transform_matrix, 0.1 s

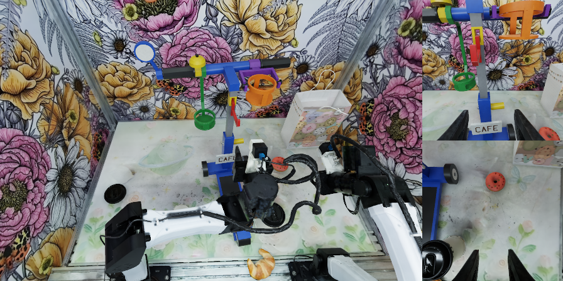R 234 -292 236, 56 9 -82, 15 -99 0, 34. L 274 -47 351, 100 6 1, 6 -100 -4, 53. Camera -109 72 860, 64 -2 -77, -3 -100 0
right matrix: 0.812 0.149 0.564 0.234 0.120 -0.989 0.088 -0.292 0.571 -0.003 -0.821 0.236; gripper: 0.034
left matrix: -0.011 0.059 0.998 0.274 -0.037 -0.998 0.059 -0.047 0.999 -0.036 0.013 0.351; gripper: 0.053

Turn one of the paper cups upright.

right matrix: 0.811 0.149 0.566 0.234 0.120 -0.989 0.088 -0.292 0.572 -0.003 -0.820 0.236
left matrix: 0.064 0.036 0.997 0.253 -0.067 -0.997 0.041 -0.023 0.996 -0.069 -0.061 0.312; gripper: 0.058
